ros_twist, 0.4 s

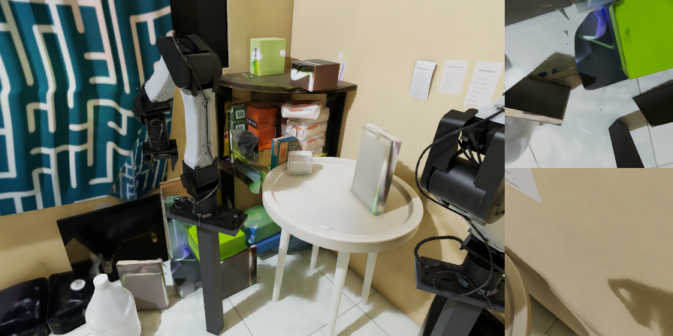R 193 -355 791, 83 1 -56, 1 -100 -1, 95. L 125 541 528, 14 11 -98, 63 -78 0, 56. Camera -563 -47 987, 82 33 -47, 38 -93 1

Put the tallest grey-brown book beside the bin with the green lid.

right_twist: {linear: {x: 0.012, y: 0.022, z: -0.002}, angular: {x: -0.02, y: 0.06, z: 0.12}}
right_gripper: {position: 0.095}
left_twist: {linear: {x: -0.019, y: 0.031, z: -0.040}, angular: {x: 0.03, y: -0.02, z: 0.18}}
left_gripper: {position: 0.056}
